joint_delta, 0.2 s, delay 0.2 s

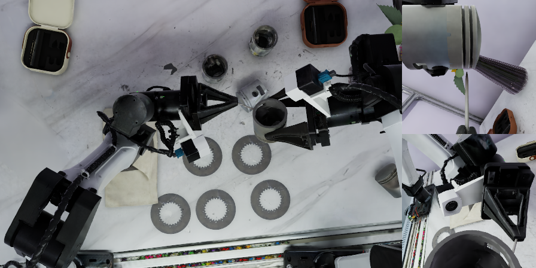R joints 4 109 102 -91 -68 -75, 329 -122 259, -13 92 -36, 92 -3 -39, 57. L joints -28 124 64 75 59 54, 366 -58 198, 3 -99 14, -41 -14 -90, 2. Camera 274 12 865, 5 -2 -100, -1 -100 2

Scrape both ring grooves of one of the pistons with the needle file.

R500500500500500500460 L500500499502520493498
